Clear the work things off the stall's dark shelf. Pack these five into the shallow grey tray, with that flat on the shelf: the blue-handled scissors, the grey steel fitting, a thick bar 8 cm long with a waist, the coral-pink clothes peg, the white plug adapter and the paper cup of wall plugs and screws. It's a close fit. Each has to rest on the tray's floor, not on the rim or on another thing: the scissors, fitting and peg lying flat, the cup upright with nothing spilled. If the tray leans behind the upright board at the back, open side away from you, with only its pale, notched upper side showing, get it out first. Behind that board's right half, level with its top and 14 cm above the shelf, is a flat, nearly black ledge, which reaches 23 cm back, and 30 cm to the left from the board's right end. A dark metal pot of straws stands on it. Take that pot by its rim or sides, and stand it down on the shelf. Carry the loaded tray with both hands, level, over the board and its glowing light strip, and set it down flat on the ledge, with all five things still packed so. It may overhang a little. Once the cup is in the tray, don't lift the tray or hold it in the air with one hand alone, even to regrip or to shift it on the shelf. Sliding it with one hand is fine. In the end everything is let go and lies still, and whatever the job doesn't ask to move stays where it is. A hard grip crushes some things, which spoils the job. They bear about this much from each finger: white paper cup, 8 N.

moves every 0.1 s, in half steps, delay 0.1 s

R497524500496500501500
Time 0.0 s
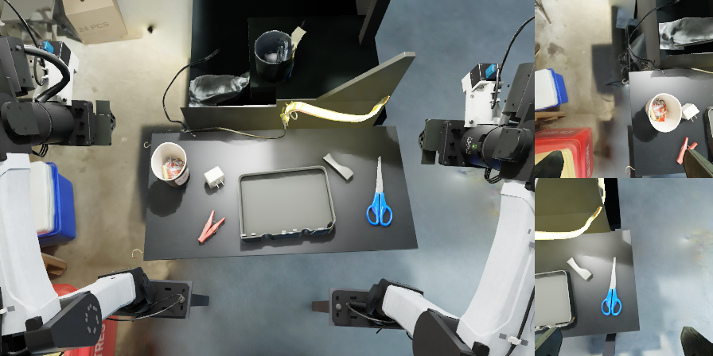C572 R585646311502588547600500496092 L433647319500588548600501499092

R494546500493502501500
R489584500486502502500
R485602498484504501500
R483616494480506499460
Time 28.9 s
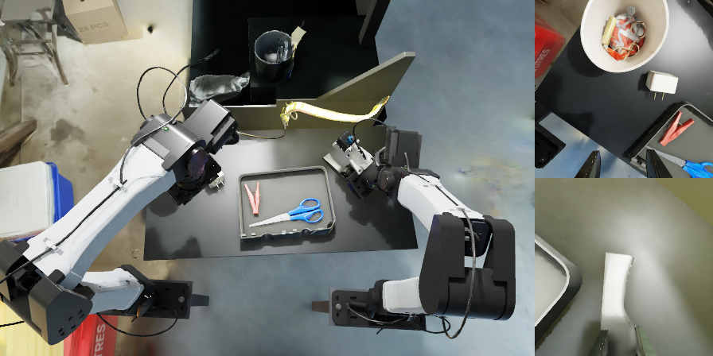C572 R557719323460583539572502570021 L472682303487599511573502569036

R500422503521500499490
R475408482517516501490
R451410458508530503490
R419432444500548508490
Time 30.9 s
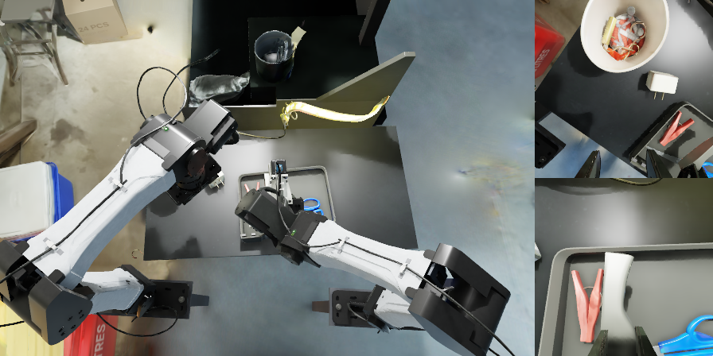C572 R513708303489580558599508509021 L472682303487599511573502569036

R495482513506504503490
R494484508
R496490504
hold
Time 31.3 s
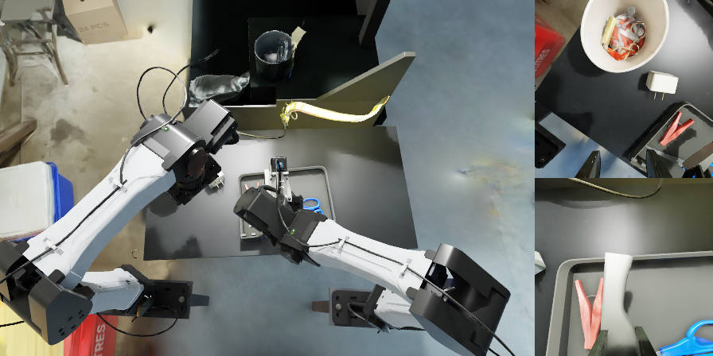C572 R512706304489579561599509507021 L472682303487599511573502569036

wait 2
R495506494499502499490
R492514488496504496490
R493528487493504493490
R499542490492504491490
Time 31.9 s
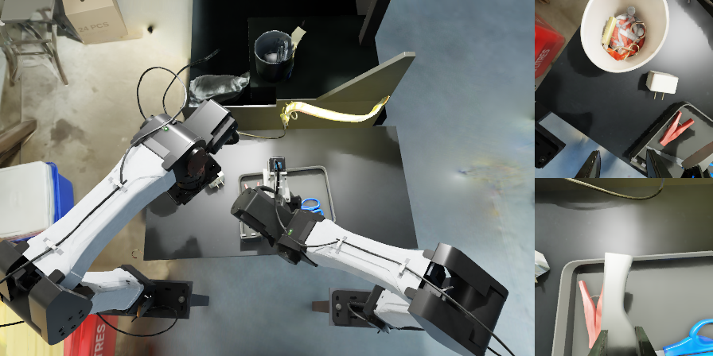C572 R511706304489579561599509506021 L472682303487599511573502569036

R505546493492502488490
R503546494493502490490
R502544496495500488490
R500542497495500491490
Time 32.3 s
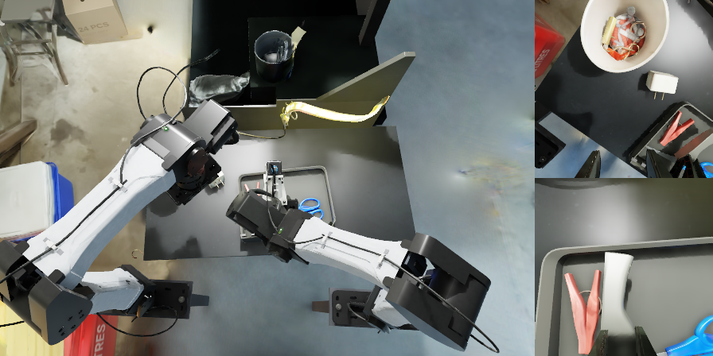C572 R511713303495582558600504504021 L472682303487599511573502569036

R499532499496500493490
R499524499
R499514499
R499510499
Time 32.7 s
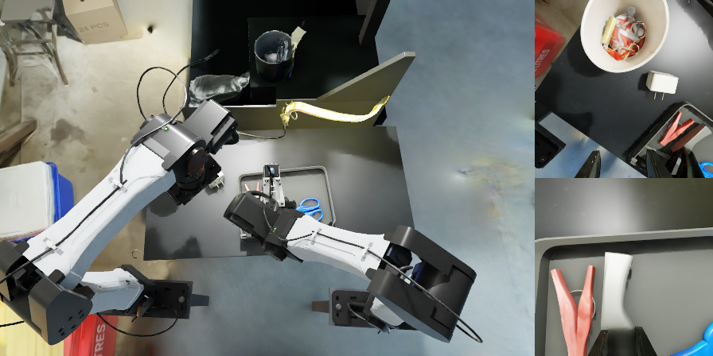C572 R512717303497583556600501504021 L472682303487599511573502569036

R500510497
R500510497
R500510497
R500510497
R500510497
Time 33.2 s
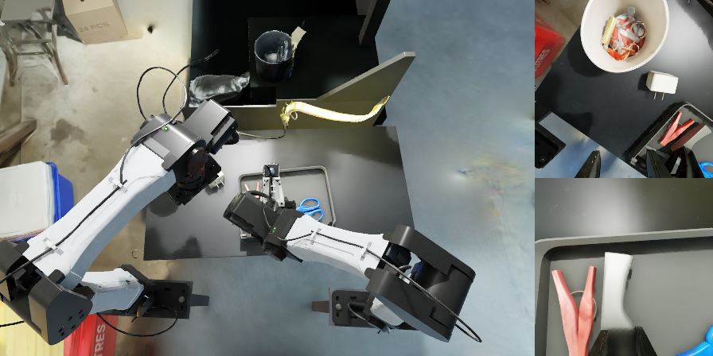C572 R511717303497583556600501504021 L472682303487599511573502569036

R500506497
R501504499
hold
hold
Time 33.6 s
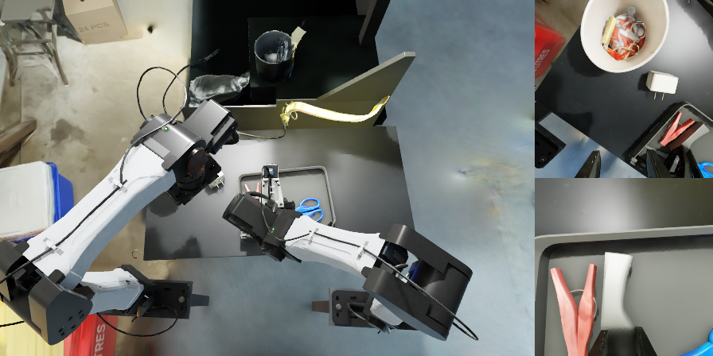C572 R511718303498583556600500504021 L472682303487599511573502569036

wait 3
R501502499499500499514
R501502499499500499513
R501502499500500500509
hold
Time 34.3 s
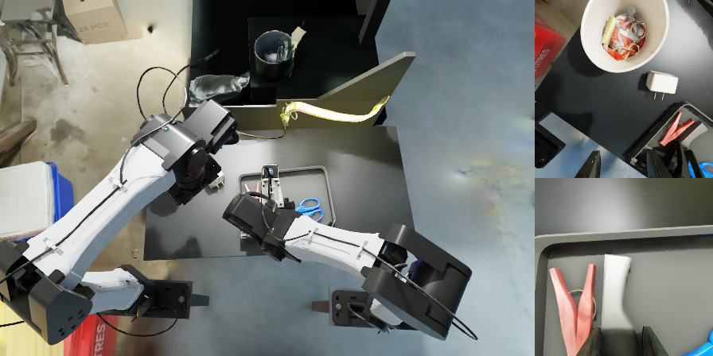C572 R511718303498583556600500504033 L472682303487599511573502569036

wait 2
R501486499501500501500
R501472499503500506500
R500444500507500513500 L508512520514504506500
R497416500510500520500 L515522540526508511500
R529406505505508523500 L523550569549512523520
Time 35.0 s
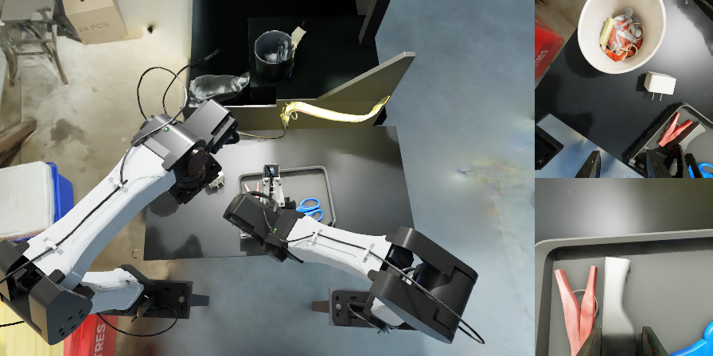C572 R511714303496582557600503504033 L473683304488598514573500568036

R562412511494514520500 L528570586565516535520
R600424520481524518500 L515582576561512542509
R615432525472528517500 L497584562553508546500
R615432527470530517500 L484560536534502537500
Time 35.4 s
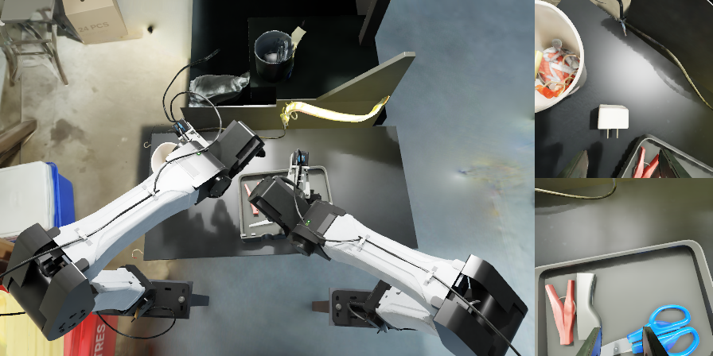C572 R525702304498584554599508491033 L481695318484587546579484559055

R609432530469526520500 L478538515519500529500
R608434531471524519500 L486514508509500519500
R611436531472524517500 L494508505507502513500
R610442534474522513500 L497508503505504512500
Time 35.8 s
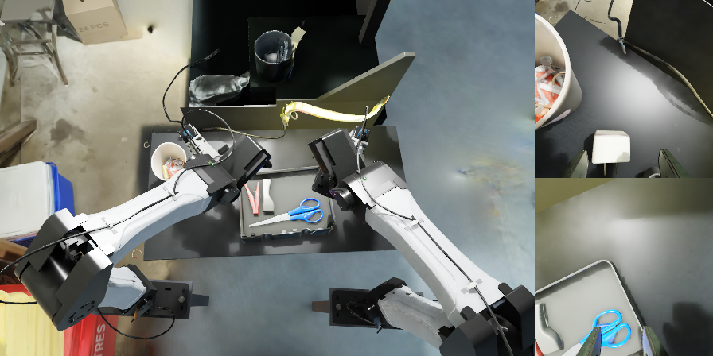C572 R549693310506593537593508464033 L479701321475581553580486558055

R612452539471522510500 L499508501504504510500
R606464541474522507500 L499508499502504511500
R603468547479520506500 L499508499501504510500
R575478537486514505500 L499508499501502507500
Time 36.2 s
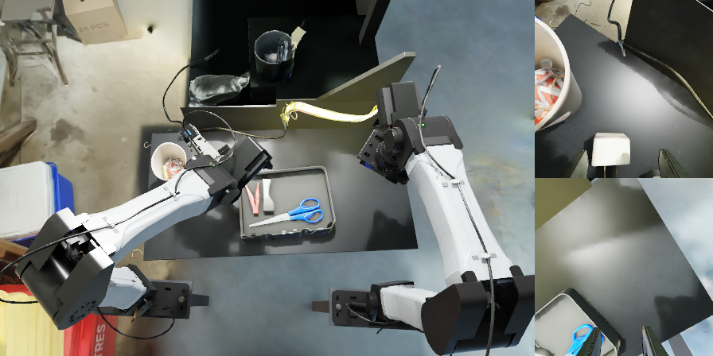C572 R570685316511598519583502444033 L479701321474580555581487558055

R551486529490508504500 L497504500
R519490512494500505500
R505490506497496506500
R499490501500496506500
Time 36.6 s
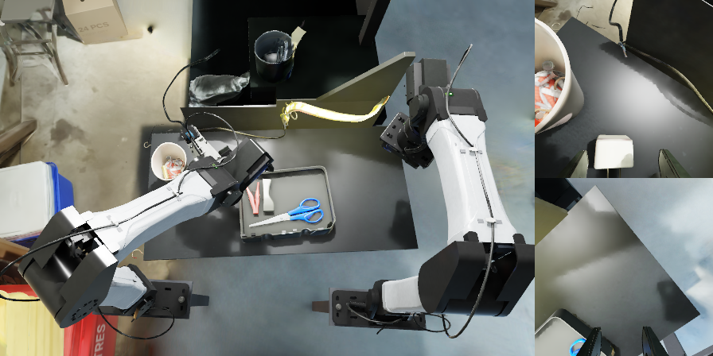C572 R579684321512598513578498438033 L479702321472579555581489557055

R497492503500496506500
R497494500500496506500
R497494500500496506500
R497494500
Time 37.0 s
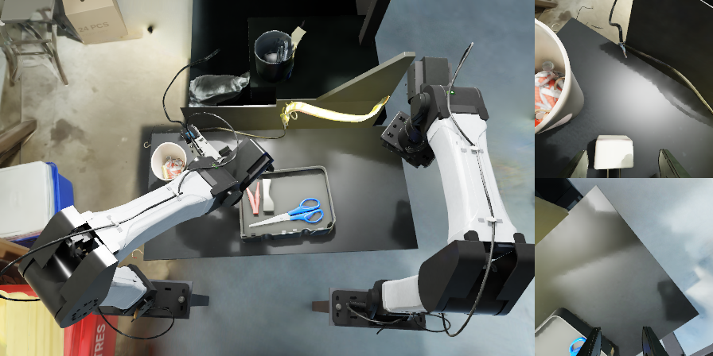C572 R579684321511599513579499439033 L479702321472579555581489557055

R497496500
hold
hold
hold
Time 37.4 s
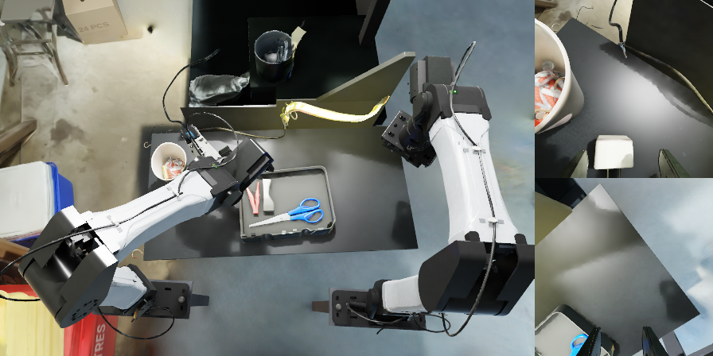C572 R579683321509599513580500440033 L479702321472579555581489557055

hold
L500510497499500501500
L500518494496498504500
L498532491493496507500
L496538490491496508500
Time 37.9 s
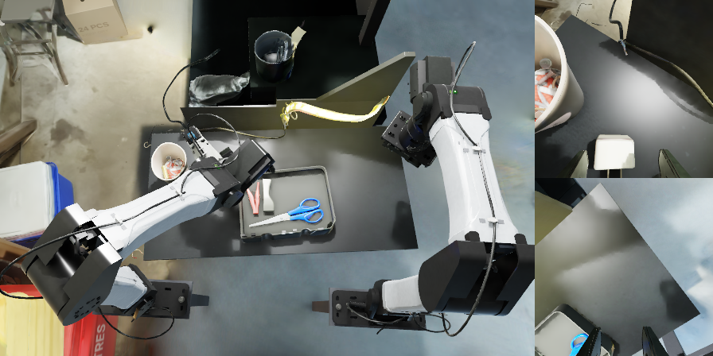C572 R579683321509599513580500440033 L479704320471579554582491557055

L496538493493494507500
L496538496493496507500
L499536499494496505500
L499534499494496505500
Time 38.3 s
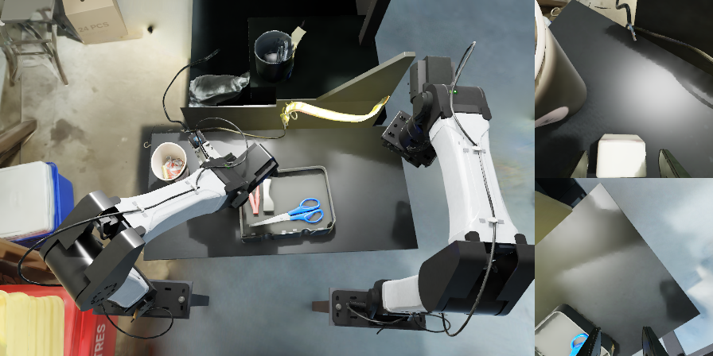C572 R579683321509599513580500440033 L479710319466580550582499558055

L499524499496496504500
L500516500
L501504501
hold
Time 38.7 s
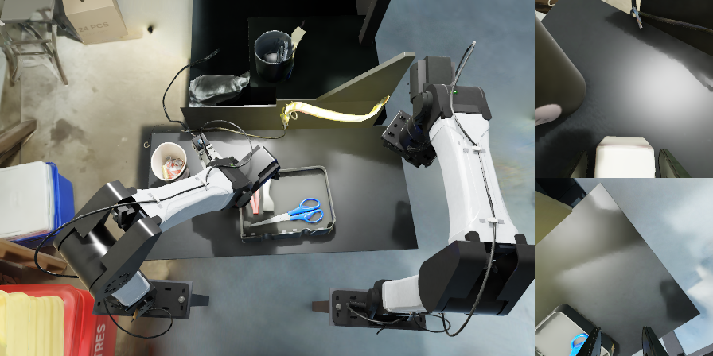C572 R579683321509599513580500440033 L478715319464580547582503558055

L501500501501498499495
L501498501501498499495
L501498501501498499492
L500500500501498499492
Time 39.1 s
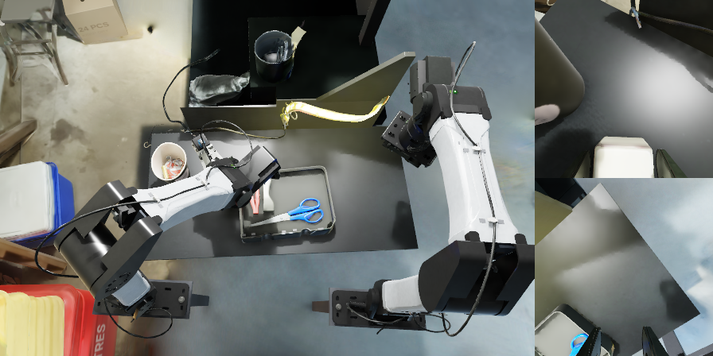C572 R579683321509599513580500440033 L478715319464580547581503558048

L500500500501498499492
L500500500501498499492
L500500500500498500492
L500500500500500500492
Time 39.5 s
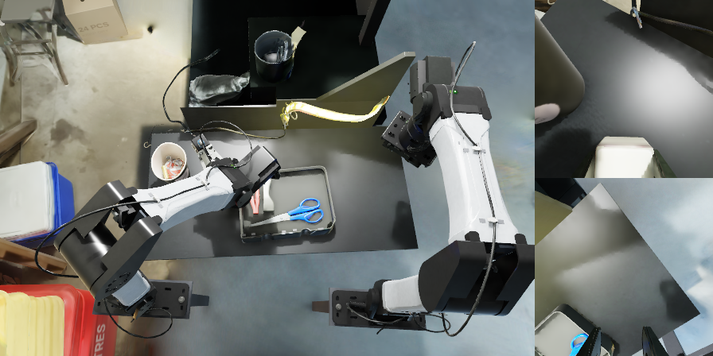C572 R579683321509599513580500440033 L478715319464580547581502559040

L500500500500500500495
L500500500500500500495
L500484500503500497506
L501470501506500495500
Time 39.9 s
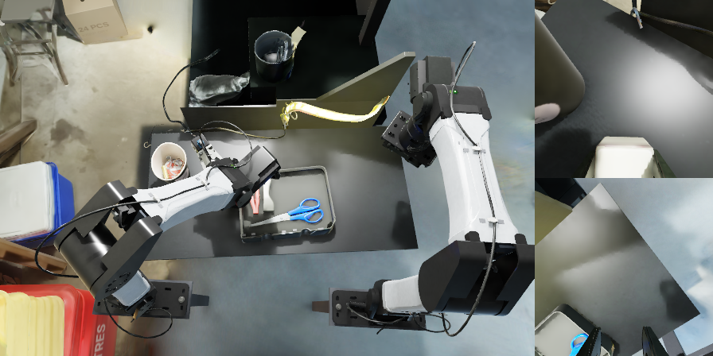C572 R579683321509599513580500440033 L478715319464580547581502559040

L503440500513500488500
L506410503518502481500
L545390502515514484500
L585386501507526490500
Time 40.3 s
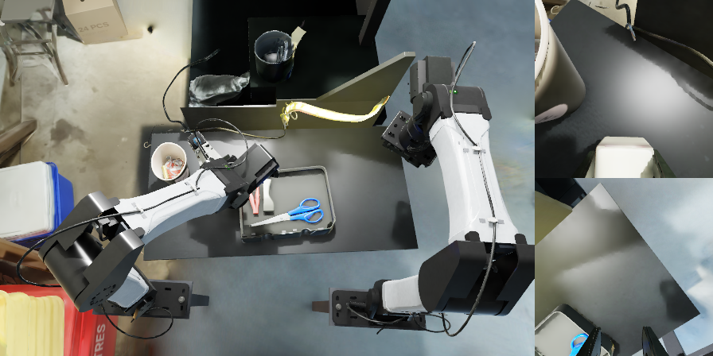C572 R579683321509599513580500440033 L479705318469580551581495558040

L631402507505536493500
L652416512505540493500
L655454506500542500500
L656476504497544503500
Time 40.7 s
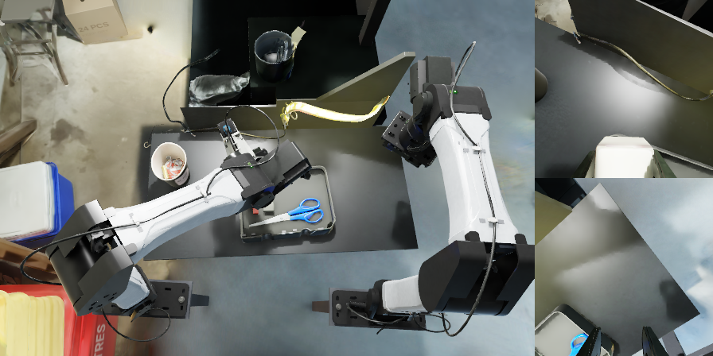C572 R579683321509599513580500440033 L500693319481579558590490543040

L656496504498544504500
L656508504500544503500
L637524501500540503500
L622532502500536503500
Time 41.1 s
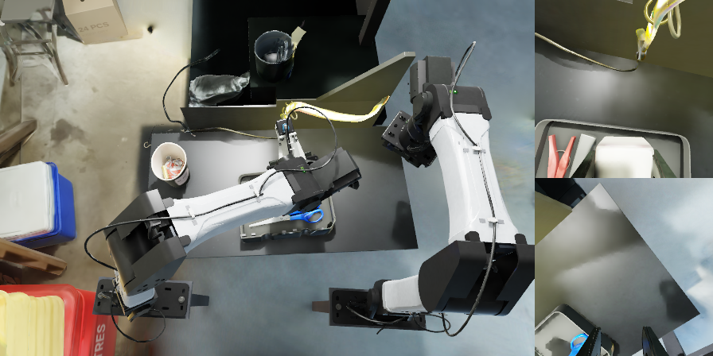C572 R579683321509599513580500440033 L528696319493578562598493520040

L573526503499524501500
L539518504500516500500
L518500505500510497500
L511494503499506499500
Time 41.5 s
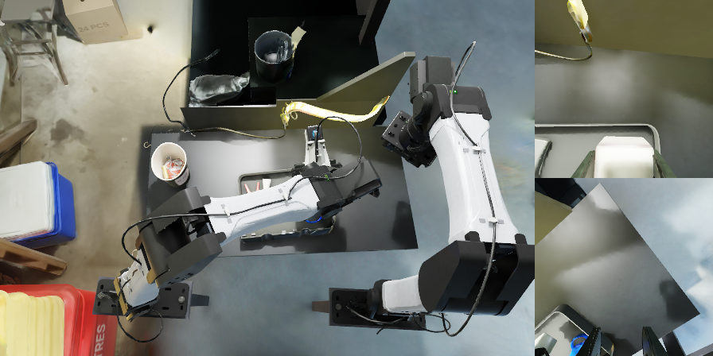C572 R579683321509599513580500440033 L536701319498578563599494512040

L504496502499506501500
L504496502
L503496500
L503496500
